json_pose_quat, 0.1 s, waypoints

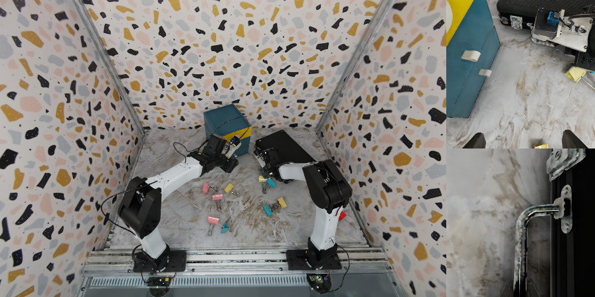R 444 -184 24, 62 -1 -79, 46 -81 37, 9. L 380 10 184, 50 -53 -69, -73 -69 0, 58. Camera -123 51 877, 64 0 -77, -1 -100 -1
{"right": {"position": [0.444, -0.184, 0.024], "rotation": [0.107, 0.899, 0.292, 0.309], "gripper": 0.009}, "left": {"position": [0.380, 0.010, 0.184], "rotation": [0.155, 0.843, -0.363, 0.365], "gripper": 0.058}}

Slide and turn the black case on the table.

{"right": {"position": [0.446, -0.186, 0.026], "rotation": [0.108, 0.900, 0.285, 0.312], "gripper": 0.026}, "left": {"position": [0.380, 0.010, 0.185], "gripper": 0.017}}
